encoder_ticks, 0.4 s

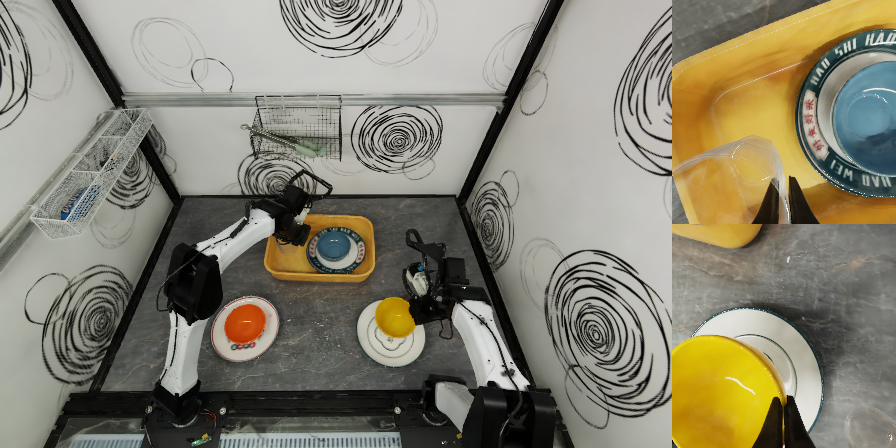R joints -7 62 40 -50 -18 -19, 223 -276 95, 32 27 -91, 31 -94 -17, 5. L joints -31 126 110 -50 -6 -7, 463 59 110, 40 -11 -91, -36 -93 -5, 6. Camera -133 -57 883, 65 -1 -76, -1 -100 1
1966,2757,2505,1476,1841,1826,5,1695,3476,3302,1474,1978,1972,6

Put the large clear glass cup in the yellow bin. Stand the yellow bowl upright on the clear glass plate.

1959,2777,2449,1517,1817,1810,0,1692,3493,3265,1517,1966,1961,0
